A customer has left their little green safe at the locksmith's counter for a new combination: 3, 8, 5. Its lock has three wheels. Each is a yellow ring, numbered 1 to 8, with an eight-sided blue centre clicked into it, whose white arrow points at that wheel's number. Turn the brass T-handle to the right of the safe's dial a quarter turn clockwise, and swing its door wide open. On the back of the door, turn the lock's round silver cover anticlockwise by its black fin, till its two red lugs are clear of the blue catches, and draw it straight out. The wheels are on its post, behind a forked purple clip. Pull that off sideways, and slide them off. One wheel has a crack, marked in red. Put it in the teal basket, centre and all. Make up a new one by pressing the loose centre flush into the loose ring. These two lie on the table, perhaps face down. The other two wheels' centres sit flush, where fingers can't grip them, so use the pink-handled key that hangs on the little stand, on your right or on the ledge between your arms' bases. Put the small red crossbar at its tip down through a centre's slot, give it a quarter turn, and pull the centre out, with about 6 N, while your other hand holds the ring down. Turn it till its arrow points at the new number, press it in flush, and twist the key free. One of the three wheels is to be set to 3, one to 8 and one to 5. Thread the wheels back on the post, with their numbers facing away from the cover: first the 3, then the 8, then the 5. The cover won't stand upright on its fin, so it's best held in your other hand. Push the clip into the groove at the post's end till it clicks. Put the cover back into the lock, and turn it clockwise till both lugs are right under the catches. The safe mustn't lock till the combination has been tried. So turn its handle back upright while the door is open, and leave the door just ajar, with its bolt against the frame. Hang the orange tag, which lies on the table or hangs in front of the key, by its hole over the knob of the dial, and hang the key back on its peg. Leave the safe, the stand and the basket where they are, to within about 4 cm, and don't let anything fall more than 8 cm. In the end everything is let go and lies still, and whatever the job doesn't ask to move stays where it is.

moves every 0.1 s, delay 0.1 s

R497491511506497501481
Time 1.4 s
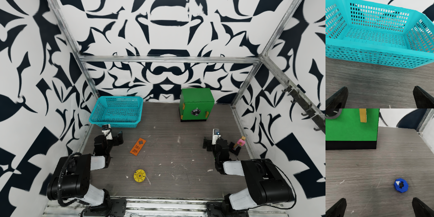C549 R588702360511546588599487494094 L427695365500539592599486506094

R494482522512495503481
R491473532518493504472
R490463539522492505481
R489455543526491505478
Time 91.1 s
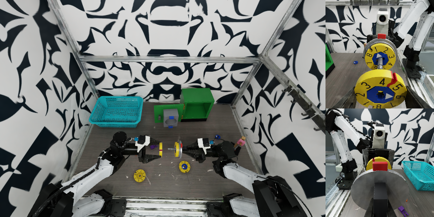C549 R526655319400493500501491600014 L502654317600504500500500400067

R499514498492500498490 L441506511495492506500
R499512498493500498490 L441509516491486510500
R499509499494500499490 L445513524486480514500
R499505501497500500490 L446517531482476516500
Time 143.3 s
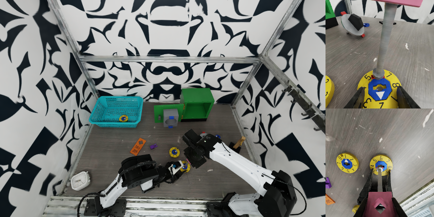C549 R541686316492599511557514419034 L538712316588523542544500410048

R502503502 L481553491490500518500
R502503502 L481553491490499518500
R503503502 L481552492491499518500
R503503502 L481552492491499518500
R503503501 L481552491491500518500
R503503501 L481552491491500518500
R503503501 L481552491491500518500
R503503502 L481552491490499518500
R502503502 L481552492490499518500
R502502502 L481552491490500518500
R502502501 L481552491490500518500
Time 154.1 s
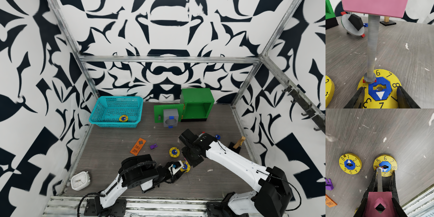C549 R539688317493599512556514418034 L538712316587523542544500410048

R502499500 L481553492490499518500
L481552492491499518500
L481552491490500518500
L481552491490500518500
L481552491490500518500
L481552492490499518500
L481552492491499518500
L481552492491499518500
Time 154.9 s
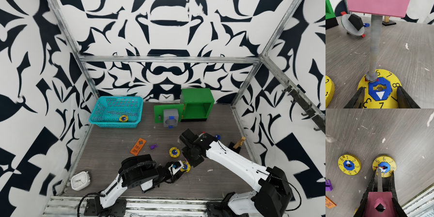C549 R540688317494599512556513418034 L538712316587523542544500410048

L481552491490500518500
L481552491490500518500
R499500499 L481553491490500518500
R499502498 L481552492490499518500
R499504497 L481552492491499518500
R499506496 L481552492490499518500
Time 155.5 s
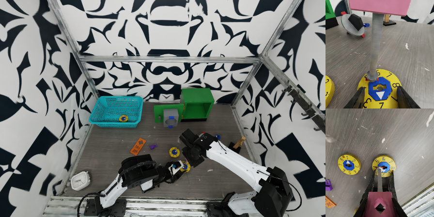C549 R540687317494599512556513418034 L538712316587523543544500410048

R499508495 L481552491490500518500
R498508496500500501490 L481552491490500518500
R497506498 L481552491490500518500
R496504499 L481552492490499518500
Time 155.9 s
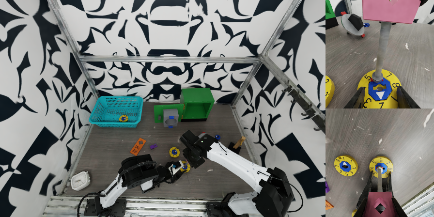C549 R541689316494599511556512418034 L538712316587523543544500410048

R495503499 L481552492491499518500
R496503499 L481552492490499518500
R496504499 L481552491490500518500
R496505498 L481552491490500518500
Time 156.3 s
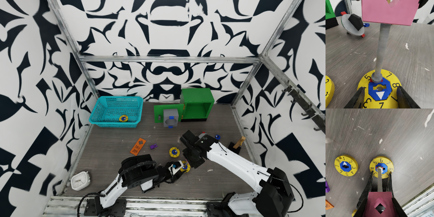C549 R541689316494599511556513418034 L538712316587523543544500410048

R496507498 L481552491490500518500
R497507498 L481553492490499518500
R496506499 L481552492491499518500
R496504499 L481552492491499518500
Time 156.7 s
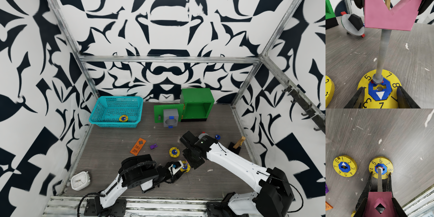C549 R541690316494599511556513418034 L538712316587523543544500410048

R496503499 L481552491490500518500
R496504499 L481552491490500518500
R496504499 L481552491490500518500
R496503499 L481552492490499518500
R496503498 L481552492490499518500
R497504498 L481552492490499518500
R497503498 L481552491490500518500
R497503498 L481552491490500518500
R496503499 L481552491490500518500
R496503499 L481552492490499518500
R496503499 L481552492491499518500
R496503499 L481552492491499518500
R496503498 L481552491490500518500
R497503498 L481552491490500518500
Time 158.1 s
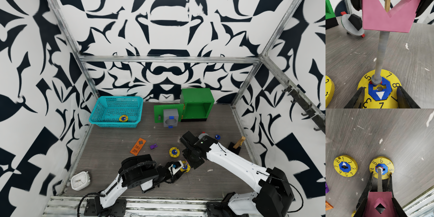C549 R540690316494599512556513419034 L538712316587523543544500410048

R498503499 L481552491490500518500
R499503499 L481552492490499518500
R499502499 L481552492490499518500
R499503499 L481552492490499518500
R499503499 L481552491490500518500
R499502499 L481553491490500518500
R499502499 L481552491490500518500
R499503499 L481552492490499518500
R499503499 L481552492490499518500
R500503497 L481552492490499518500
R502503494 L481552491490500518500
R503503492 L481552491490500518500
R504503491 L481552491490500518500
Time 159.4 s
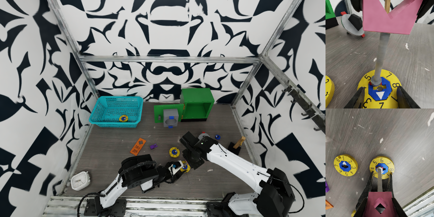C549 R541690315493599513556515419034 L538712316587523543544500410048

R505503490 L481552492490499518500
R505503490 L481552492491499518500
R505503489 L481552492491499518500
R505503489 L481552491490500518500
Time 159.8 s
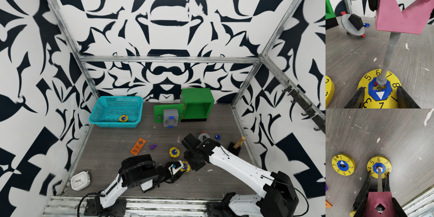C549 R542690313492599513556515419034 L538712316587523543544500410048

R505502491 L481552491490500518500
R504502493 L481552491490500518500
R501504497 L481552492490499518500
R499506499 L481552492490499518500
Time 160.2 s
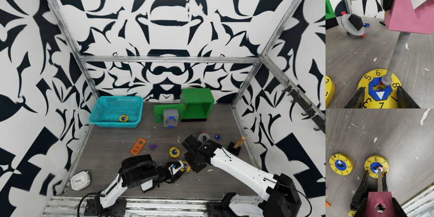C549 R542690312492599513557515419034 L538712316587523543544500410048

R498508500 L481552492490499518500
R497510502 L481553491490500518500
R495510504496501498490 L481552491490500518500
R493511507494500496490 L481552491490500518500
R492511509493500495490 L481552492490499518500
R492511508492500495490 L481552492491499518500
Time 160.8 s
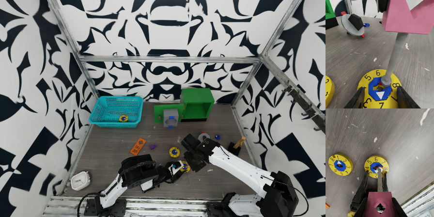C549 R541690313495599510557511418034 L538712316587523543544500410048

R492511507493500497490 L481552492490499518500
R492511508493500497490 L481552491490500518500
R492511509493500497490 L481552491490500518500
R492511509493500497490 L481553491490500518500
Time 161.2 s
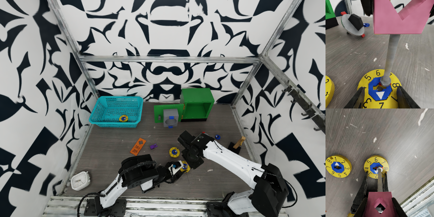C549 R540690315500600504557503418034 L538712316587523543544500410048

R493511508495500499490 L481552492490499518500
R494511506497500500490 L481552492490499518500
R495511505 L481552492490499518500
R494511505 L481552491490500518500
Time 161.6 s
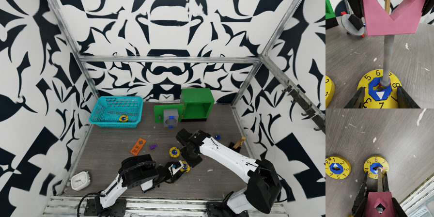C549 R540690315501600501557500418034 L538712316587523543544500410048

R494511505 L481552491490500518500
R494511505 L481552491490500518500
R495511505 L481552492490499518500
R495511505 L481552492491499518500
R495505506501500502490 L481552492490499518500
R497500507503500504490 L481552491490500518500
R498495508506500506490 L481552491490500518500
R499490509508500507490 L481553491490500518500
R499489505508500506490 L481552491490499518500
R499491502506499505490 L481552492491499518500
R500497500504499503490 L481552492490499518500
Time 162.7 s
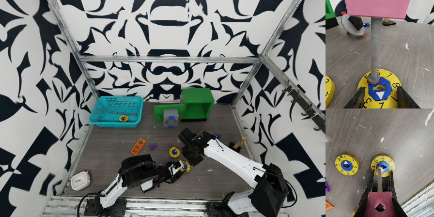C549 R539687317494599510556512418034 L538712316587523543544500410048

L481552491490500518500
L481552491490500518500
R500501502 L481552491490500518500
L481552492490499518500
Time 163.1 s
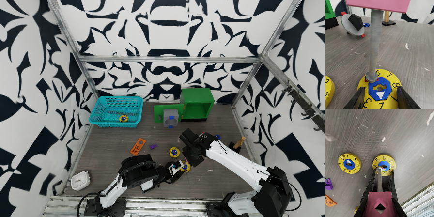C549 R539687317493599511556513418034 L538712316587523543544500410048

L481552492490499518500
L481552492490499518500
L481552491490500518500
L481552491490500518500
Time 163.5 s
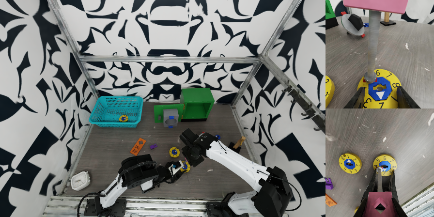C549 R539687317493599511556514419034 L538712316587523543544500410048

L481552491490500518500
L481552492490499518500
L481552492490499518500
R500502499 L481552492490499518500
R500503498 L481552491490500518500
R500505496 L481552491490500518500
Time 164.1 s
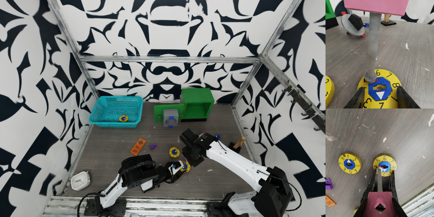C549 R540688317493599512557514419034 L538712316587523543544500410048

R499505496 L481553491490500518500
R499505497 L481552492490499518500
R498504497 L481552492490499518500
R497503498 L481552492490499518500
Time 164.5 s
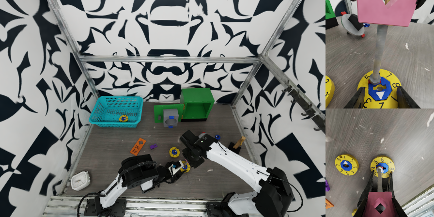C549 R540690316493599511557513419034 L538712316587523543544500410048

R497501498 L481552491490500518500
R497500499 L481552491490500518500
R498500499 L481552491490500518500
R498501499 L481552492490499518500
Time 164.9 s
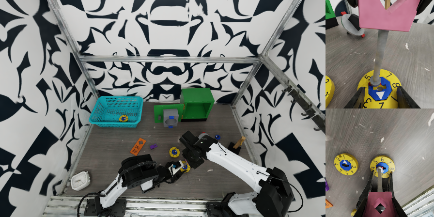C549 R540690316493599512558514419034 L538712316587523543544500410048

R499503499 L481552492490499518500
R499504499 L481552492490499518500
R498504499 L481552491490500518500
R498502499 L481552491490500518500
R498502500 L481552491490500518500
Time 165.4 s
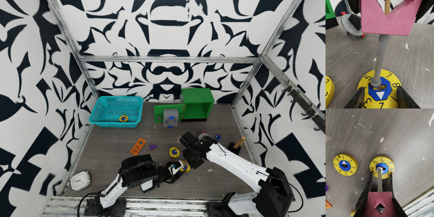C549 R540691316493599512557514419034 L538712316587523543544500410048

R498502500 L481552492490499518500
R498502500 L481552492490499518500
R498502500 L481553492490499518500
R498502500 L481552491490500518500
R498502500 L481552491490500518500
R498502500 L481552491490500518500
R499502499 L481552492490499518500
R499502499 L481553492490499518500
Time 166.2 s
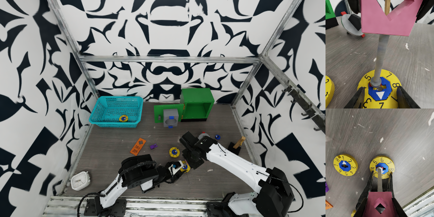C549 R540691316493599512557514419034 L538712316587523543544500410048

R499502499 L481552492490499518500
R499502499 L481552491490500518500
R499502499 L481552491490500518500
R499502499 L481552491490500518500
R499502499 L481552492490499518500
R499502499 L481553492490499518500
R499502499 L481552492490499518500
R499502499 L481552491490500518500
R499502499 L481552491490500518500
L481552491490500518500
R501502497 L481552492490499518500
R502502495 L481552492490499518500
R504502493 L481552492490499518500
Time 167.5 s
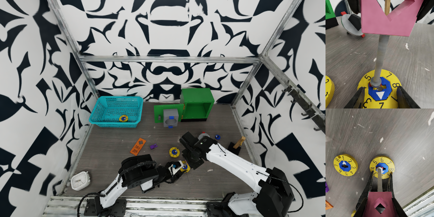C549 R540691316493599513556514419034 L538712316587523543544500410048

R505502491 L481552491490500518500
R506502490 L481552491490500518500
R507501488 L481553491490500518500
R508501487497501499490 L481552492490499518500
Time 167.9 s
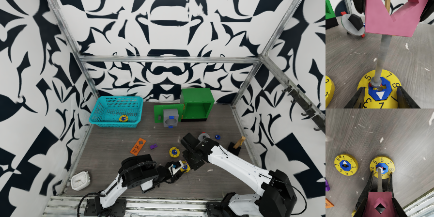C549 R540691315492599515556517419034 L538712316587523543544500410048

R509501485496501498490 L481552492490499518500
R509501486496500498490 L481552492490499518500
R508501487496500497490 L481552491490500518500
R507503490495500497490 L481553491490500518500
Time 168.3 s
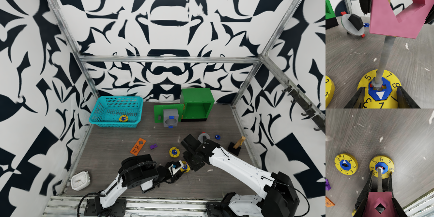C549 R540691314491598516556518419034 L538712316587523543544500410048

R506505492495500497490 L481552491490500518500
R505506494495500497490 L481552492490499518500
R504508495495500497490 L481552492490499518500
R502509498493500496490 L481552492490499518500
R500509500492500495490 L481552491490500518500
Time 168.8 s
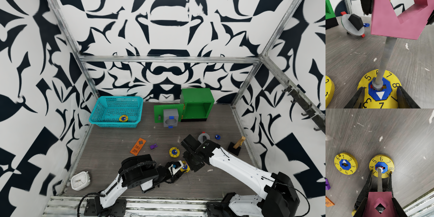C549 R540691314491598515556518419034 L538712316587523543544500410048

R499509502490500494490 L481552491490500518500
R499509502489500493490 L481552491490500518500
R500509502490500494490 L481552492490499518500
R500510502491500495490 L481552492490499518500
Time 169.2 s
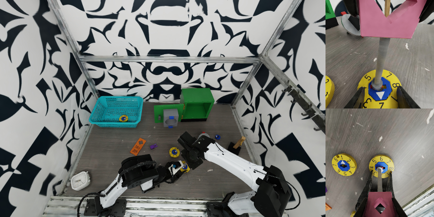C549 R539691316497600509556509418034 L538712316587523543544500410048

R500510503491500495490 L481552492490499518500
R499510503491500495490 L481552491490500518500
R500510502492499496490 L481552491490500518500
R502510500494499498490 L481552491490500518500
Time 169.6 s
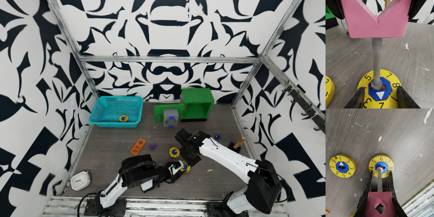C549 R538691317500600504556503417034 L538712316587523543544500410048

R502510499496499498490 L481552491490499518500
R502510499496499498490 L481553492490499518500
R502510499496499498490 L481552492490499518500
R502510499496499499490 L481552491490500518500
R502510499496499499490 L481552491490500518500
R502510499496499498490 L481552491490500518500
R503505500499499500490 L481552492490499518500
R504500500501499502490 L481552492490499518500
R505494501504499504490 L481552492490499518500
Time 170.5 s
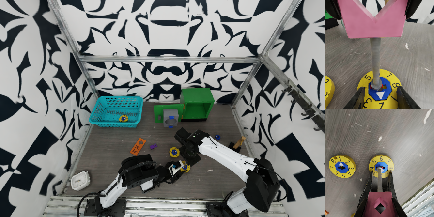C549 R538690317500600504556503417034 L538712316587523543544500410048

R506489502506499505490 L481552491490500518500
R504488502506499505490 L481552491490500518500
R503487501507500505490 L481552491490500518500
R503488501505500504490 L481552492490499518500
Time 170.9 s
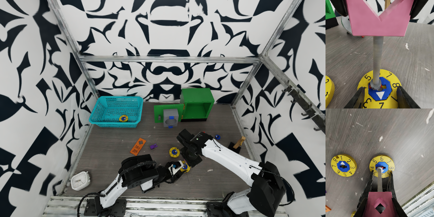C549 R539690317495600508556509418034 L538712316587523543544500410048

R503488501504500503490 L481553492490499518500
R502489502503500502490 L481552492490499518500
R503490501 L481552491490500518500
R503490501 L481552491490500518500
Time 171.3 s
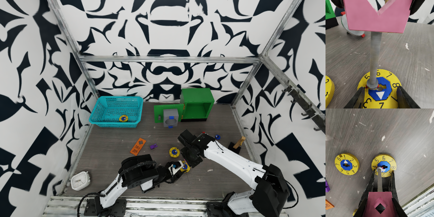C549 R538690317494599510556512418034 L538712316587523543544500410048

R504490500 L481552491490500518500
R504490500 L481552492490499518500
R504490500 L481552492490499518500
R504490500 L481552492490499518500
R504490500 L481552491490500518500
R504491500 L481552491490500518500
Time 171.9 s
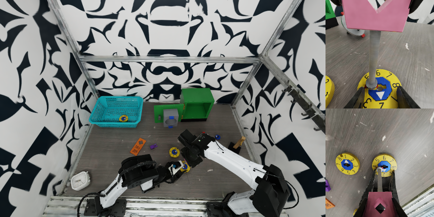C549 R538689317493599511556513418034 L538712316587523543544500410048

R504494500 L481552491490500518500
R503497500 L481552492490499518500
L481552492490499518500
R500498501 L481553492490499518500
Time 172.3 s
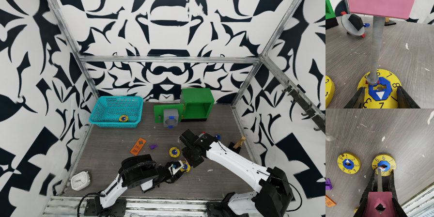C549 R539688316493599511556513418034 L538712316587523543544500410048

R499498502 L481552491490500518500
R498498503 L481552491490500518500
R498498503 L481552491490500518500
R499499502 L481552491490499518500
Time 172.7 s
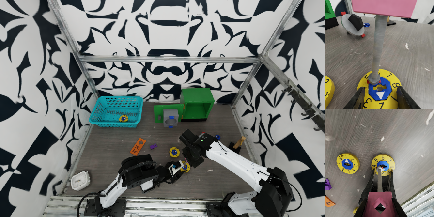C549 R539688316493599511556513418034 L538712316587523543544500410048

R499499502 L481552492490499518500
R499499502 L481552492490499518500
R499499502 L481552491490500518500
R499499502 L481552491490500518500
R499500502 L481552491490500518500
R499500502 L481552491490499518500
R499500502 L481552492490499518500
R499500502 L481552492490499518500
R499500502 L481552491490500518500
R499500502 L481552491490500518500
L481552491490500518500
L481552492490499518500
L481552492490499518500
R499503500 L481552492490499518500
R499505499 L481552491490500518500
R500508497 L481552491490500518500
R501510495 L481552491490500518500
R502510494 L481552491490499518500
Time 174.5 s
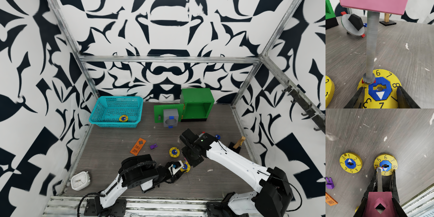C549 R539688317492599513556515419034 L538712316587523543544500410048

R502508494 L481552492490499518500
R502506495 L481552492490499518500
R502506495 L481552491490500518500
R503507495 L481552491490500518500
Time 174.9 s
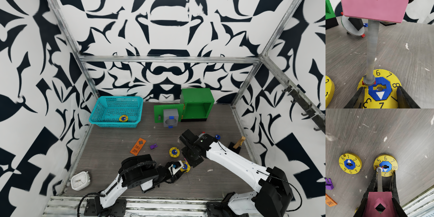C549 R539688318492599513556515419034 L538712316587523543544500410048

R503509494 L481552491490500518500
R503510494 L481552491490499518500
R503511494 L481552492490499518500
R502509495 L481552492490499518500
